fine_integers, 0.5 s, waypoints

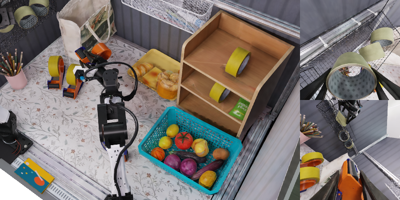R 383 160 253, 18 95 26, 45 -31 84, 46. L 280 484 379, 52 54 -66, 73 -68 2, 85. Camera -249 -593 1248, 49 33 -81, 55 -83 -1
38281,15987,25301,-6158,-16552,-22660,4631,27983,48388,37919,-23861,-10578,-10930,8525

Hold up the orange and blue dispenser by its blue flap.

38289,15984,25303,-6158,-16552,-22659,433,28545,50326,34181,-23049,-11017,-10332,8126
